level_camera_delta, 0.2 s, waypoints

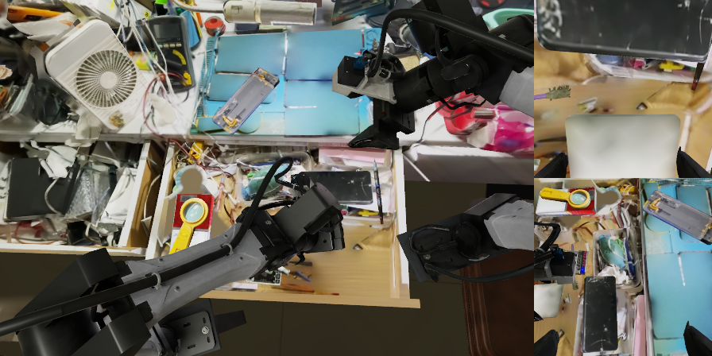R 82 529 284, -69 72 4, 8 2 100, 91. L 19 701 118, 37 91 17, 92 -38 3, 79. Camera 702, -12 94 32, 99 13 0

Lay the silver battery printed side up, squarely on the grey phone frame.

R492493486493503516501 L498454517500499479459
